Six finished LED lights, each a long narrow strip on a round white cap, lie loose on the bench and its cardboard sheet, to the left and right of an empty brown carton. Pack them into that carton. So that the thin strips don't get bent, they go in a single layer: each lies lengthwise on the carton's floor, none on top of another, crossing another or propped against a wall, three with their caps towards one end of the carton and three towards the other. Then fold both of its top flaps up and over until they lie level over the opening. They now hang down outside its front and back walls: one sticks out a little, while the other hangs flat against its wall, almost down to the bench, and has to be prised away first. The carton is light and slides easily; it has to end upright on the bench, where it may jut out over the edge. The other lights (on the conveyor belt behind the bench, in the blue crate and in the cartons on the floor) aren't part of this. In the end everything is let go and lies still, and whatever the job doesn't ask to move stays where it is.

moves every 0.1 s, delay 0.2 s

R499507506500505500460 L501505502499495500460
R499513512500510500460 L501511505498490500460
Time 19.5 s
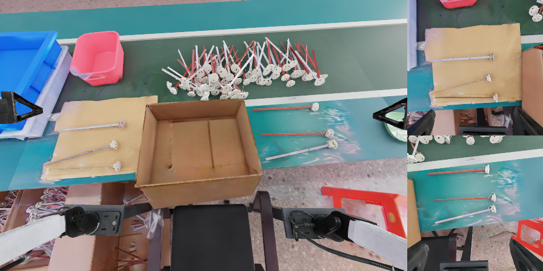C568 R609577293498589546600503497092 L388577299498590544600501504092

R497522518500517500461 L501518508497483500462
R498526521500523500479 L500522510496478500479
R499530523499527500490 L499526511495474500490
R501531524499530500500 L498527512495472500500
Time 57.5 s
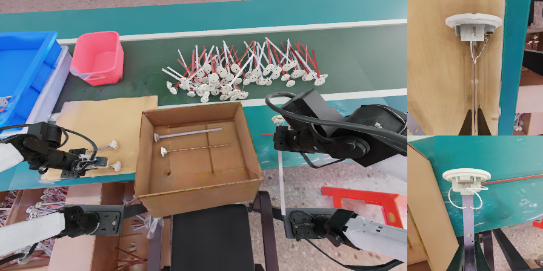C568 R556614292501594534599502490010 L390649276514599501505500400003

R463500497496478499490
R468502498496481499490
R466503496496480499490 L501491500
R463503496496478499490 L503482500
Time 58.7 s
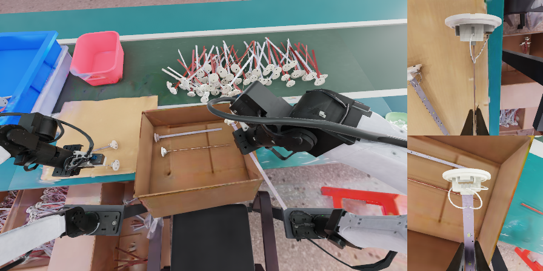C568 R525609291485595527589501545010 L395637275514599498503497400002

R462510495496477499490 L498489509504499500498
R466510495496480499490 L498490508504499500498
R465514493496478498490 L499492507504499500498
R462515493496476498490 L500495504
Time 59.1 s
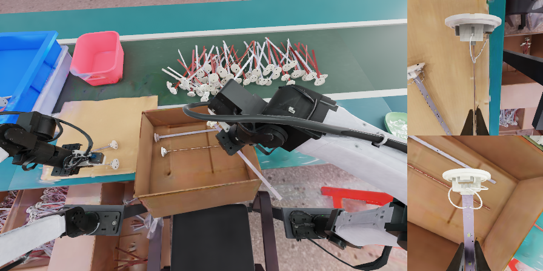C568 R514609290482596523579500562010 L395636276514599499504498400002

R467514494496480499490 L500497503
R467519491496478499490 L501498501
R464521491496477499490
R469519492497480499490
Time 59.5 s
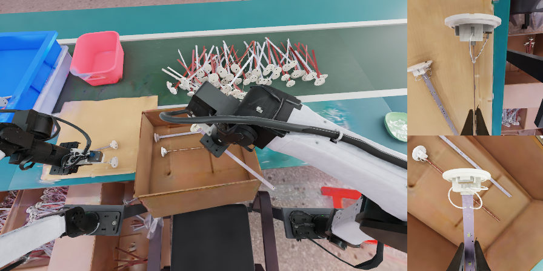C568 R503611289479596518565500576010 L394635277513599501505501400002

R468524488497478499490
R467526487497476499490
R471523489497480500490
R471529486497478500490
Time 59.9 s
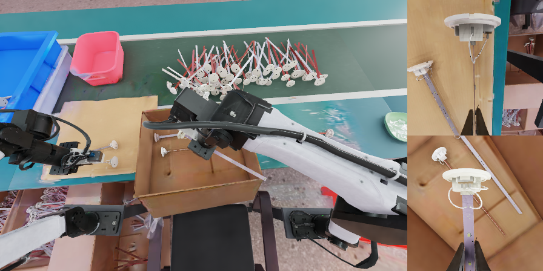C568 R494615287477596514550499587010 L395634278514599502505501400002

R470531484497477501490
R473527486497480502490
R473532483497478502490
R472535482498477503490
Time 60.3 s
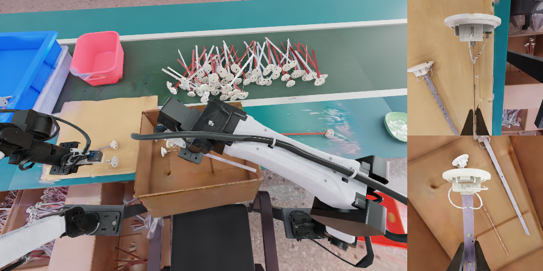C568 R486621284474596509532499595010 L395634278514599502505501400002

R477532483497479502490
R482541479496479500490
R483547480496480500490
R486550479496481500490
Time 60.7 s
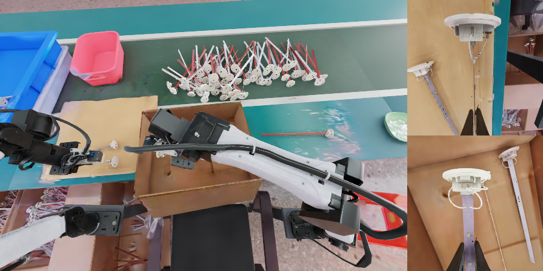C568 R477626281468595506514498599010 L395634278514599502505501400002

R493546480495484498490
R498544483494488497490
R499540488495491498490
R501540489495492497490
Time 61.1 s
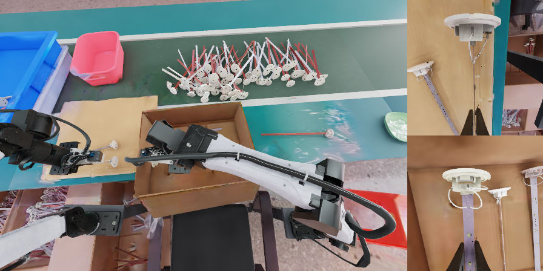C568 R472634277465594502499498600010 L395634278514599502505501400002

R503540488494493496490
R503537488494494497490
R502535488495494497490
R503533488495495497490
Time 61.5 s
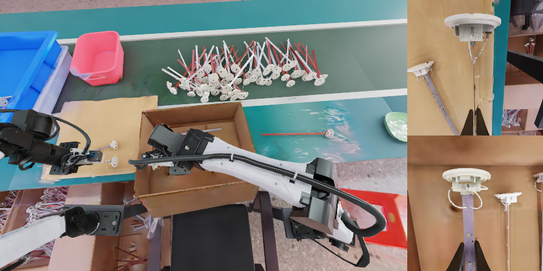C568 R471639276464593500494498600010 L395634278514599502505501400002

R503532489495495497490
R503533489495495497490
R504532490495495497490
R505529490494496496490
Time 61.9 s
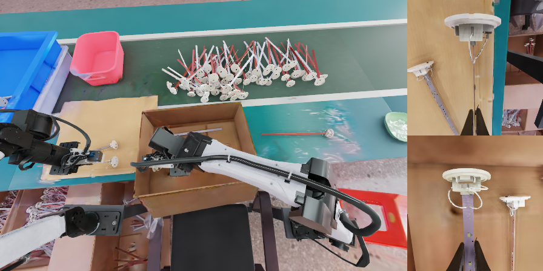C568 R470642276463593500492497600010 L395634278514599502505501400002

R505526490494496496490
R505524490495497497490
R504522491495497497490
R505521491495497497490
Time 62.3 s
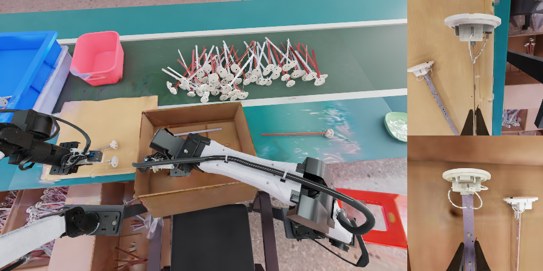C568 R470644276464593499491498600010 L395634278514599502505501400002

R504518492496497498490
R503513494497498498490
R501506497
hold
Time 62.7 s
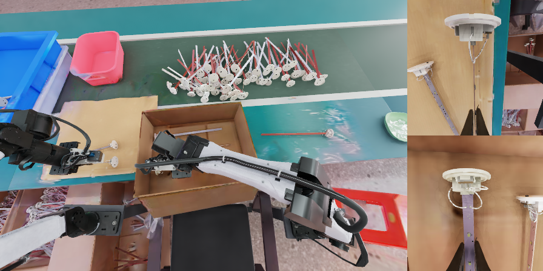C568 R471649274466594495489502599010 L395634278514599502505501400002

hold
hold
hold
R499502501
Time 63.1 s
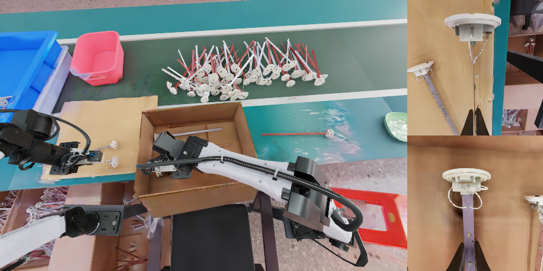C568 R472650273466594493488503599010 L395634278514599502505501400002

R499505501
R500505501500500500526
R501505500500500499526
R502505499500500499519
R502505500
R502505500
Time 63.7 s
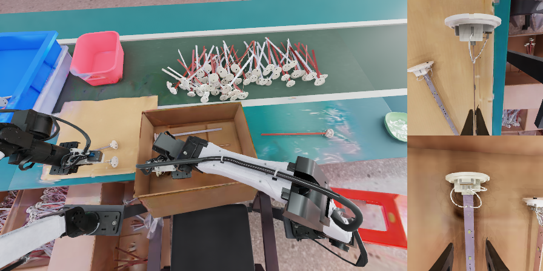C568 R471650273466594494488502599034 L395634278514599502505501400002

R501503500
R503490500
R506477501
R515466503
R518454509502501503500
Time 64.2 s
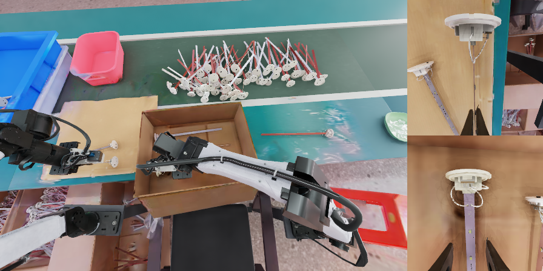C568 R471650273466594494488503599035 L395634278514599502505501400002

R520444512503501505500
R528444516503501505500
R534451518502502504500
R540460518502502502500
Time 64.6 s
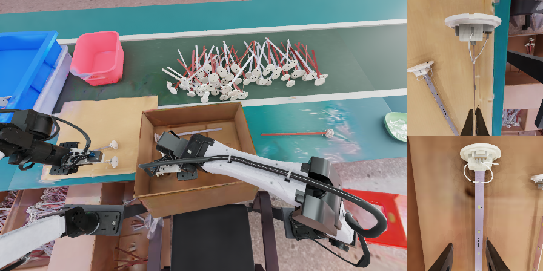C568 R478646271471595491487505599035 L395634278514599502505501400002

R529469513502501502500
R530468512502500503500 L506493499
R534467512502500503500 L512485498500499498499
R541464514502501502500 L516478500
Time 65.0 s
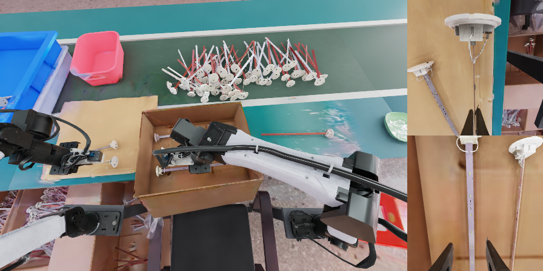C568 R489637276471595492489505599035 L395634277514599501505501400002

R529466514502501503500 L512482503502498498499
R528467512502501504500 L519480502501497497499
R532470510502500503500 L526477499500497495499
R540468512502501502500 L533472500501496494499
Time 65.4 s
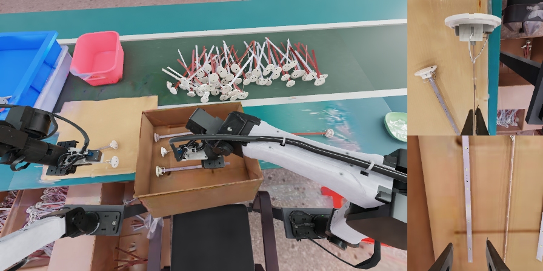C568 R499632279472596492489505599035 L399628276515599501505500400002

R531469511503501503500 L526477502501495495499
R531469511503501503500 L528480501501494496499
R534471510502500503500 L532480498500494496499
R540470511502501502500 L538477497500494495499
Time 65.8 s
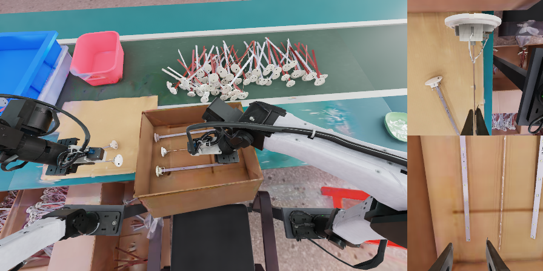C568 R510627281473596493490505599035 L408621275519598501506500400002

R532472510503501503500 L529481499500493496499
R532473509503500503500 L531486499499492497499
R536476508502500502500 L535488498498493498499
R542475511502501502500 L541487497498493498499
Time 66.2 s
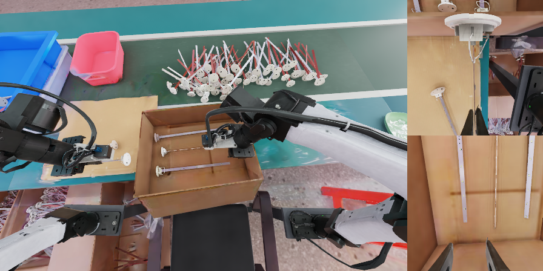C568 R520622284473596493491505600035 L418614274522598502508500400002

R532477509503500503500 L531491499498492499499
R532479508503500503500 L531496499496491500499
R536483507503500502500 L535498499496491502499
R544484509502501502500 L541498499497492502499
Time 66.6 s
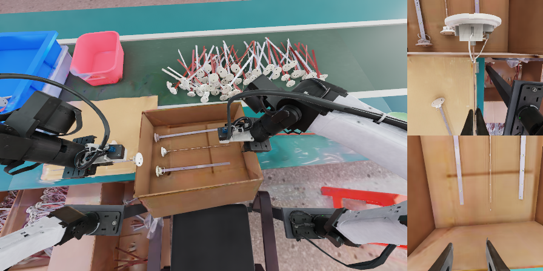C568 R531619288473596493493505600035 L430610272523597502510499400002

R535484507503500502500 L531499502499492502499
R534486506503499502500 L530499504499491503499
R536489506503499502500 L534500504499492504499
R543491508 L541501504500493505499
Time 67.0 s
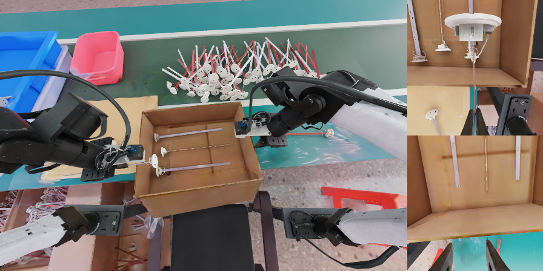C568 R542617291474596494494505600035 L442609270523597499513496401002

R534491506503500502500 L531502504500493504499
R533492505503499502500 L531502505500493504499
R535495505502499502500 L535501505501493504499
R542496507 L542502503500494505499
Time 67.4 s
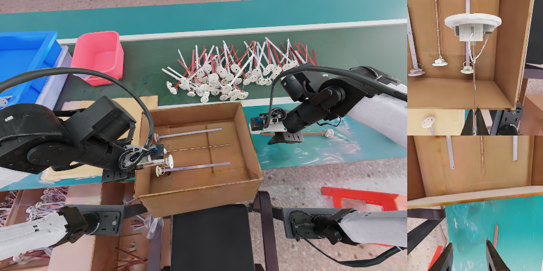C568 R553618294474596494495505600035 L454608269520598497517494402002

R533495505502500501500 L531503503500495505499
R532496504503499501500 L530503504500495505499
R534498504503500501500 L534503503500495505499
R541500506 L542504502500496505499
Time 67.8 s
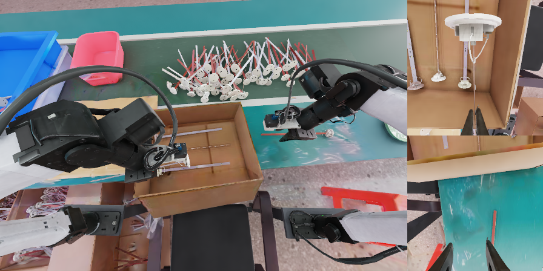C568 R565620297474596494496505600035 L466608269517598496520493402002

R532497505503500501500 L531506502499496505499
R532499506503499501500 L531507503499497504499
R534502507 L535507503499497504499
R541506508 L543509501499498503499
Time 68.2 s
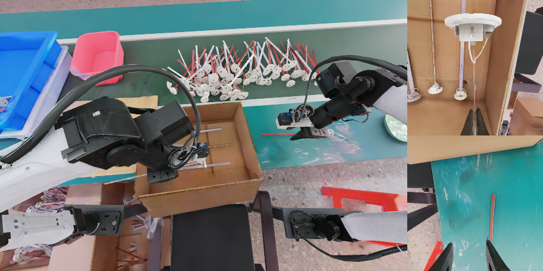C568 R575622299474596495498505600035 L477608268515599495521492403002

R531506505 L533511500499498504499
R531507506500499500500 L531516501498499503499
R534507507 L534519502498500501499
R541508510501501500500 L540524501497501501499
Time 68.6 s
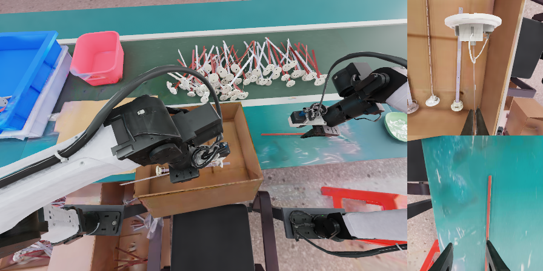C568 R587624301473596496498504600035 L490609268512599493523490403002

R533503510 L530523498496501501499
R533500512504500499500 L526529498495502501499
R537498515505500499500 L525533500494503500499
R544499517504500498500 L529539500493505499499
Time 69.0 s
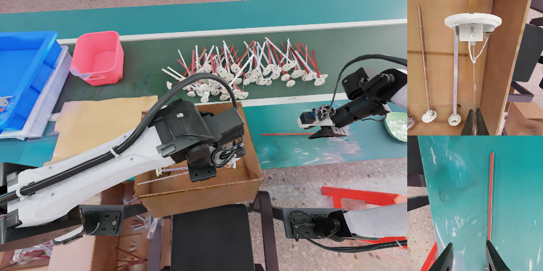C568 R597629302472596493500507600035 L500614268511599490522488403002

R536498514504500498500 L523535499494505499499
R535500513504499498500 L519537499494506499499
R538501513503499498500 L518538500495506497499
R542502514503500497500 L516543500494506498499
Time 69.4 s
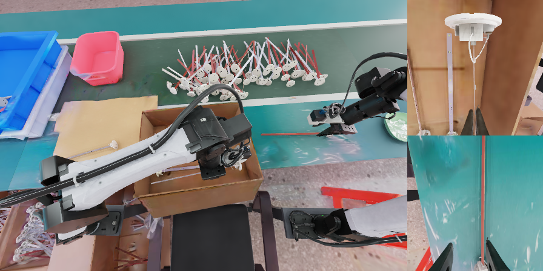C568 R607631305472596495501506600035 L506623269511598484521482404002

R537501511502500497500 L509543498494506500499
R527503507502500497500 L502543496494505503499
R520505506502500497500 L499540497496504503499
R516507505502500498500 L498536498497503503499
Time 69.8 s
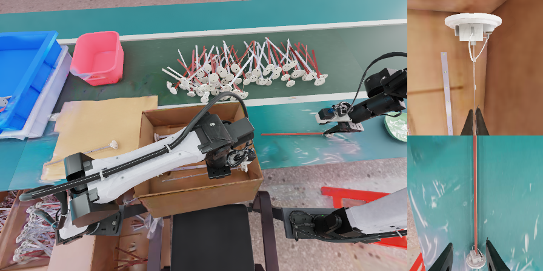C568 R617634309472596496501504600035 L512632269516597480515477404002

R514507504 L496533498497502503499
R513505503 L496531498497502504499
R512505501 L495530498497502504499
R512504501 L496529499497502503499
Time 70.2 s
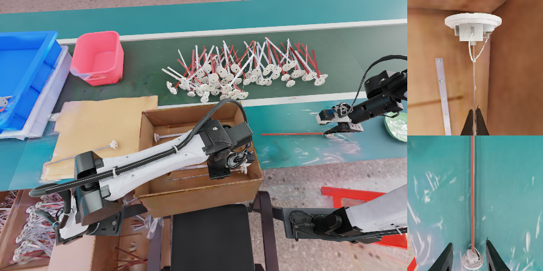C568 R620638310472596496500504600035 L513637268517596478513476404002

R512505500 L495529499497502503499
R511505500 L495529499497502504499
R510504499 L494527499498502504499
R509502498 L495524499498501504499
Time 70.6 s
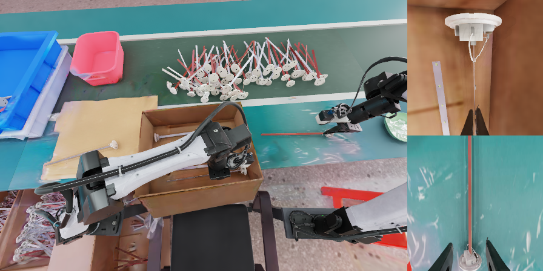C568 R621639311472596497500503600035 L514640268517596478513475404002

R508501498 L494521500498501503499
R508500498 L494519500498501503499
R508500497 L494519499498501503499
R507500498 L494518499498501503499
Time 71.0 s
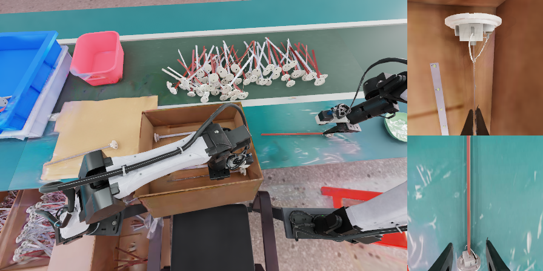C568 R622640311472596497500503600035 L514642268516596477512475404002

R504500499 L495516500498501503499
L497511501
L499505501
hold
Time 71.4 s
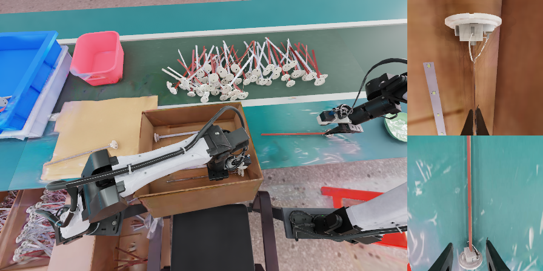C568 R623641311473596497501503600035 L513646268514596476512474404002

L501498500
L500498500
L500498500
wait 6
R497513500 L500501500
R493526499 L500504500
R489532495 L501503500501500500535
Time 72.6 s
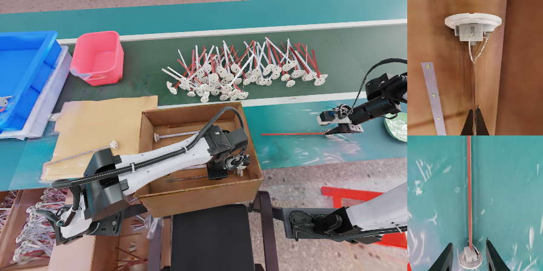C568 R624641311474596498501502600035 L512647268513596475512473404002

R488530492496501501500 L500502500501500500535
R489521494 L499489502501500500520
R489514495 L498475503
R491508496 L502462504501498495500
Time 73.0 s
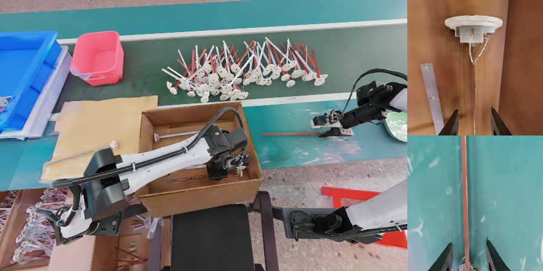C568 R623650311474597499501501600035 L512648268513596475512473404035

R493505497 L512452507502497488500
R493504497 L513448505502495483500
R494503497 L515445503501493480500
R494503497 L510457488500494485500
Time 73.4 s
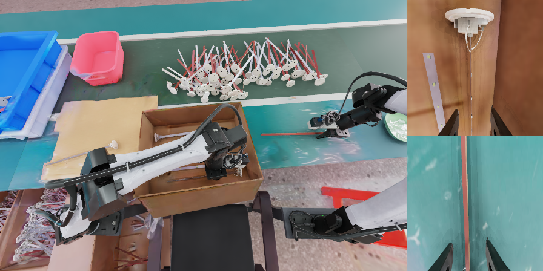C568 R622652311474597499502502600035 L511643268515595474513472405035

R494503497 L506473475499495492500
R495503497 L503487471498497497500
R497502498 L504491471
R499501499500500500486 L492481486500498499500
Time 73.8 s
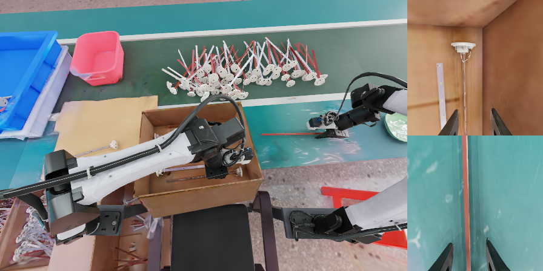C568 R621652311474597498502502600035 L514632268531592476513471405035

R500500499500500500486 L480469500502497498500
R500500499500500500493 L482468503502498497500
R500499500500500500478 L476471506503498497500
R500499500500500500478 L468478508504499498500
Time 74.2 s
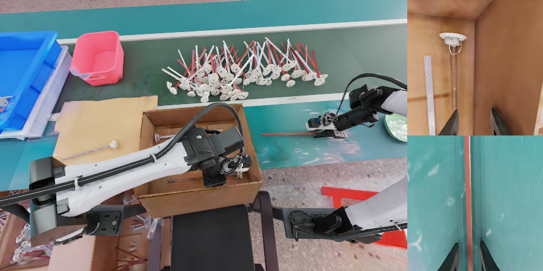C568 R621653310474596497502503600022 L511631262530592475514470406035

R500499501501500500494 L460482509505499499500
L471482508505499498500
L471481510506500497500
L467482510507500498500
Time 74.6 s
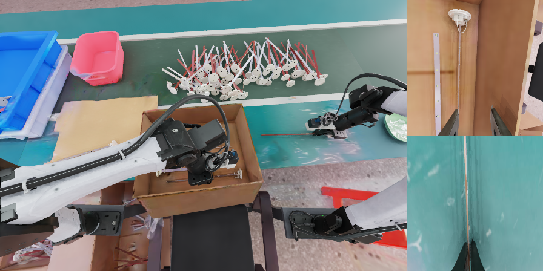C568 R621653310474596497502503600002 L501626264530592476517470406035

L460482512507499499500
L470483511507500498500
R499493500 L469484510507500499500
R498487500 L464486509507500500500
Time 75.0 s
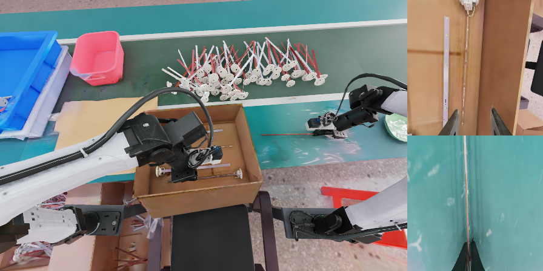C568 R621653310474596497502503600002 L490622266532592480518473405035

R498481501 L457485511507499501500
R498480501 L467485510507500500500
R495468505503500499498 L467486510507500500500
R491457507504500499498 L464489509507501500500
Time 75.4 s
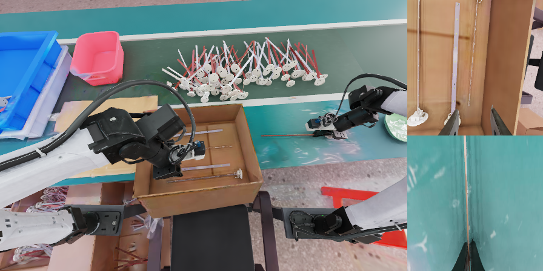C568 R620653309473596495502505600002 L480619269533593483519475405035

R488449510506500498498 L457488511507500501500
R493456513508501498498 L467488509507501500500
R497469512507501498498 L467489508507501500500
R501480509505501499498 L463492508506501501500
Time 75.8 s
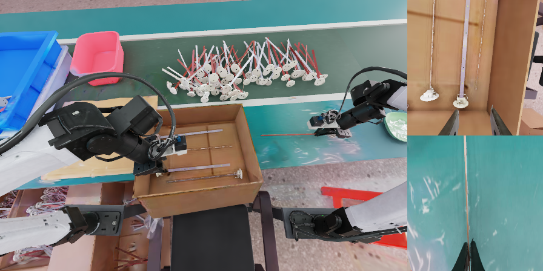C568 R616644307473596493500507600002 L468615272534593487521479404035

R501485508504501499498 L456492510506500502500
R501485508504501499498 L467492508506501501500
R501485509504501499498 L467495508506502501500
R501485509504500499498 L463499508506502501500
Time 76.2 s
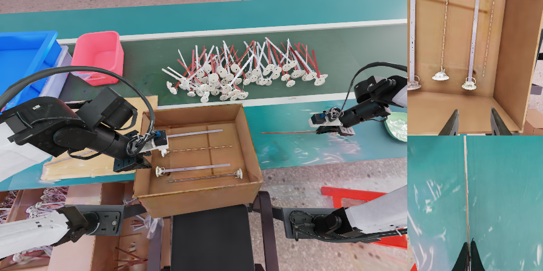C568 R616641308473596494501506600002 L456612275535593491523483404035

R501487507504500499498 L456500509506501501500
R500491504 L467498506505502501500
R500495502 L468500505505503501500
L466504506505502501500
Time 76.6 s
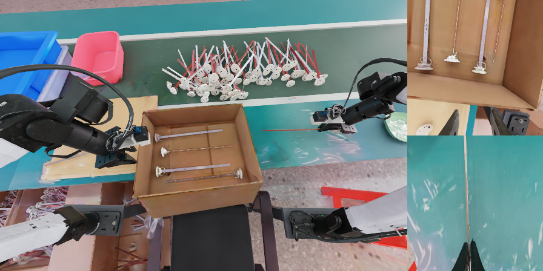C568 R616639310474597497502504600002 L445612278535594495525486404035

L459507507505502501500
L470504504504503501500
L470506503504504500500
L468509504504503500500
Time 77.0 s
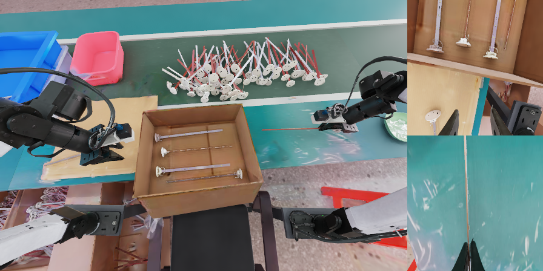C568 R616638310475597498502502600002 L432614282534594500528490404035

L462511506504502500500
L473507505504503499500
L474508506504504499500
L471510507504504499500
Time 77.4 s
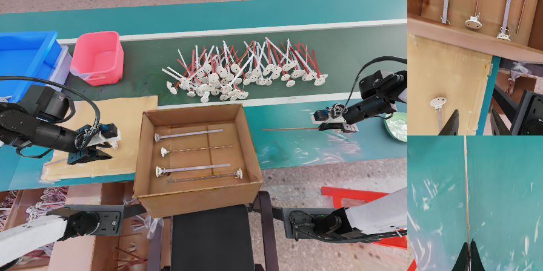C568 R616638310475597498502502600002 L420618284534594502529491405035

L465514508503503499500
L475512506502504499500
L475512506502504499500
L471512508503504499500
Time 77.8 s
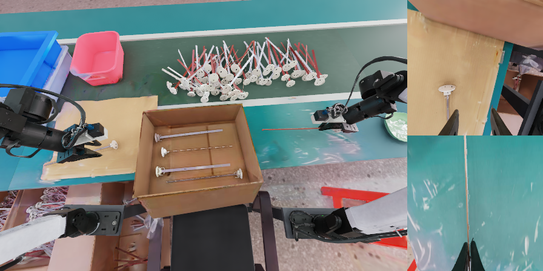C568 R616638310475597498502502600002 L410621286534594505531494405035

L464515509503502499500
L474512506502503500500
L474511506502504500500
L471511508502503500500
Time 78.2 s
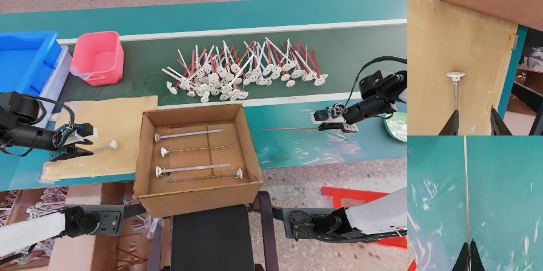C568 R616638310474597498502502600002 L399625289535593508531496405035

L467512510503502500500
L471508511504503500500
L479508512504503501500
L487509513504503501500
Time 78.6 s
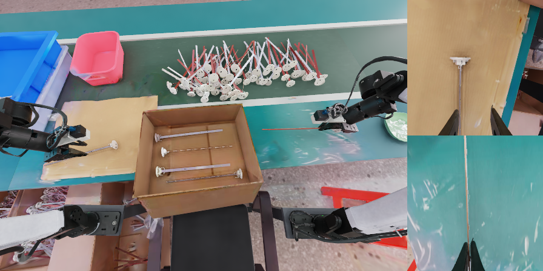C568 R616638310474597498502502600002 L389630289536593507532495405035

L492510511503502501500
L494509508
L496509505
L497509503
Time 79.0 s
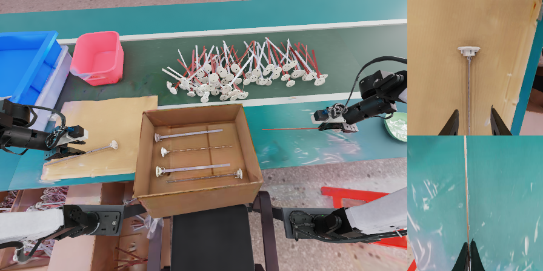C568 R616638310474597498502502600002 L385634292535593510530499405035

L498510501
L498511500
L498511500
L499508500
